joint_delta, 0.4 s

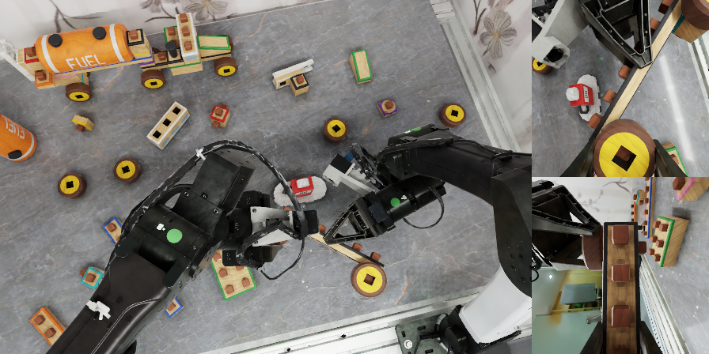R joints 7 113 57 -85 -79 -54, 206 -114 135, -27 96 -12, 6 -11 -99, 31. L joints -44 97 78 -46 27 52, 236 -22 160, -4 -57 -82, -98 18 -8, 51. Camera 162 7 759, 26 -6 -96, -22 -98 0

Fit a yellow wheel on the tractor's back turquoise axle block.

R500474499512474520469 L499502495490487499459
